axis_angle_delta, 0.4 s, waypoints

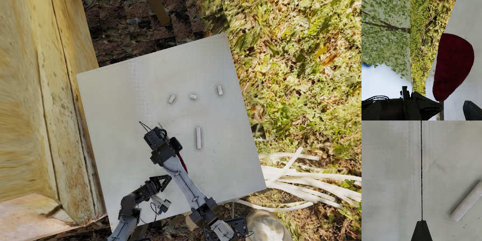R 432 -65 84, 13 -20 -97, 43 -87 24, 2. L 304 -18 142, 33 -94 -3, -16 -2 -99, 92. Camera 396 -93 1056, 15 -3 -99, -20 -98 0

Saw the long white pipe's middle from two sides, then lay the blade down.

right position: 0.1 0.1 2.7; rotation: -0.20 -0.96 0.20 3.8; gripper: 0.0
left position: -2.0 -0.5 -1.0; rotation: 0.31 -0.05 -0.95 3.8
